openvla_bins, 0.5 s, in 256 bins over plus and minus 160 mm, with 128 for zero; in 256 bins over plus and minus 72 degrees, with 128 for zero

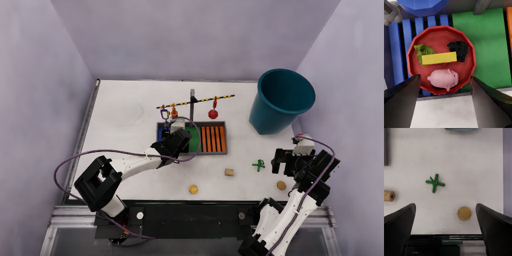R 367 134 835, -2 -35 94, 100 1 2, 84. L -73 67 1000, 5 -36 93, 100 8 -2, 68. Camera 987, 2 -49 -87

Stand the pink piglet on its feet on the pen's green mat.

128 128 128 128 128 128 255 127 128 128 127 128 128 207
